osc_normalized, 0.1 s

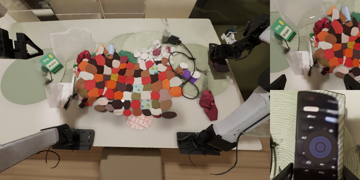R 462 -485 61, 31 0 -95, -5 -100 -2, 73. L 270 356 308, 46 1 -89, 0 -100 -2, 95. Camera 54 -8 559, 35 2 -94, 3 -100 -1

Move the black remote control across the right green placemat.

[0.012, 0.004, -0.024, -0.007, -0.002, 0.001, -0.31, 0.000, 0.000, 0.000, 0.000, 0.000, 0.000, -1.00]
